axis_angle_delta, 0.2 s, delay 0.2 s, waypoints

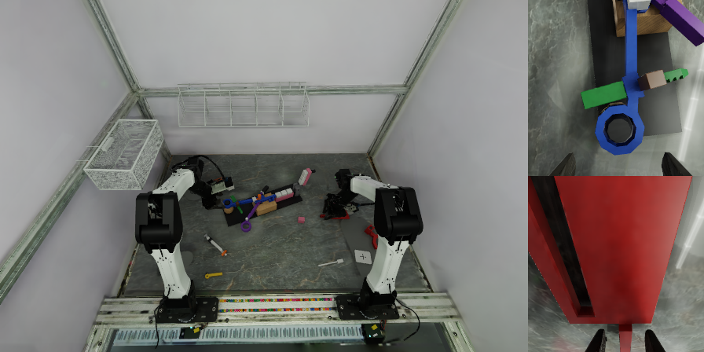R 359 -238 20, -2 30 -95, -100 -3 1, 30. L 396 229 88, 13 -48 -87, -97 -26 0, 66. Camera -114 58 871, 64 -2 -77, -2 -100 1

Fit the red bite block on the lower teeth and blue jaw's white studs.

right position: 0.1 0.1 -0.1; rotation: 0.06 -0.99 0.09 0.9; gripper: 3.0
left position: 0.0 0.1 -0.1; rotation: -0.04 0.94 0.34 0.4; gripper: 6.6
